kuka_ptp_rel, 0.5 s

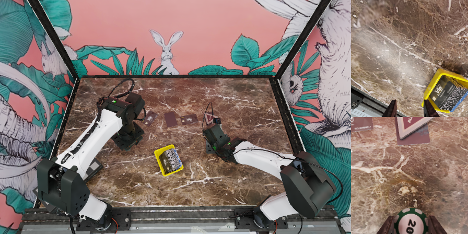R joints 37 88 45 -18 22 29, 311 -153 46, 57 -4 -82, 2 -100 6, 38. L joints -23 89 81 -82 0 -66, 245 199 158, -2 1 -100, 68 -73 -1, 30. Camera -93 42 893, 54 -2 -84, -1 -100 1

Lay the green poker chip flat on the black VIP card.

R: PTP_REL {A1 3.54, A2 10.91, A3 12.14, A4 0.25, A5 -2.59, A6 -4.09}
R: GRIP(32.2)
L: GRIP(30.0)
